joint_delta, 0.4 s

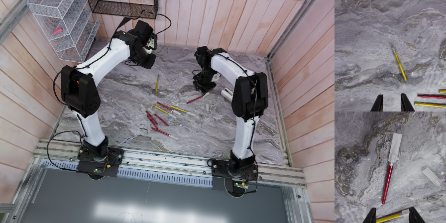R joints 26 119 98 -70 -2 71, 355 -133 81, -2 3 -100, -72 -69 -1, 34. L joints -23 103 95 -56 -1 -1, 405 139 192, 43 -15 -89, -36 -93 -1, 20. Camera -192 -1 850, 47 3 -88, 11 -99 2

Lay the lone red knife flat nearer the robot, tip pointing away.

R515517517502516609501 L507492508496513514501
